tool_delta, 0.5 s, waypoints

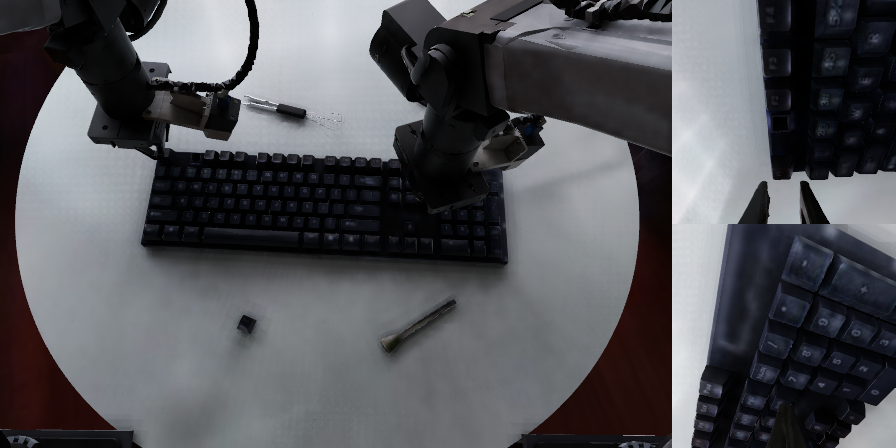R 107 508 241, 0 100 -1, 31 -1 -95, 0. L -217 498 307, -1 100 -2, -7 -2 -100, 23. Camera 549, 0 93 38, 100 0 0

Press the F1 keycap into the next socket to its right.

R499497526499500501500 L502498510501500500499
